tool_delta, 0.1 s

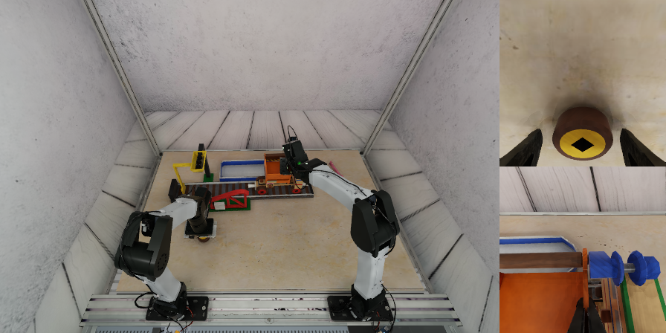R 161 703 631, -2 66 75, 100 0 3, 4. L -200 864 377, -1 100 -1, 100 1 2, 76. Camera 880, -1 75 66, 100 1 0

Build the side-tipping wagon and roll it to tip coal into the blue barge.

R505500497500502500496 L493499502501496500501
